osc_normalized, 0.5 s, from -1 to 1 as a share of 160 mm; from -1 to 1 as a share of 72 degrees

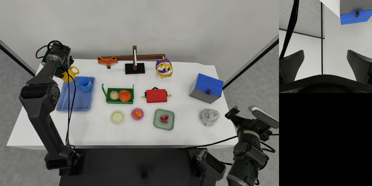R 175 -446 324, 69 -55 -47, 63 77 1, 97. L 471 449 192, 13 42 -90, -96 29 0, 79. Camera -4 5 859, 46 -1 -89, 2 -100 2

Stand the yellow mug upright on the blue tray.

[-0.005, 0.006, 0.002, 0.005, -0.004, -0.005, -0.99, 0.019, 0.039, -0.494, 0.015, 0.009, -0.022, 0.24]
